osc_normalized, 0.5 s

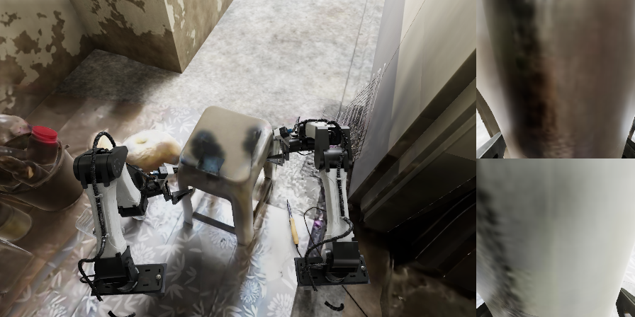R 463 -146 315, -1 99 -12, 100 2 4, 93. L 332 157 330, 32 -94 -12, -95 -32 -5, 93. Camera -128 -29 1219, 52 -1 -85, -4 -100 -1

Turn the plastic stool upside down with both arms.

[0.001, -0.006, 0.004, 0.002, -0.001, -0.005, -1.00, 0.000, -0.003, -0.003, -0.005, -0.002, 0.004, -1.00]
